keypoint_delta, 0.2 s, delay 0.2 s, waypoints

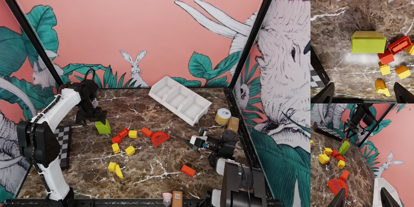R 110 683 408, -89 0 45, 35 -63 69, 53. L -324 728 497, 0 100 0, 100 0 6, 90. Camera 882, -2 76 65, 100 3 0

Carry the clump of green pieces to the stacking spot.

R500500499498503497501498503 L498496492506500503497501503
